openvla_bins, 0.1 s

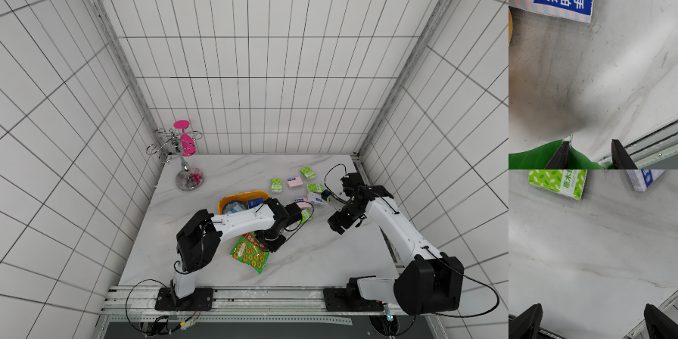R 339 200 806, 1 51 86, 77 -55 32, 93. L 53 295 802, -5 68 73, 73 53 -44, 37. Camera 890, -1 -65 -76

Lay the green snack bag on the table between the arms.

128 128 128 128 128 128 253 128 128 128 128 128 128 95
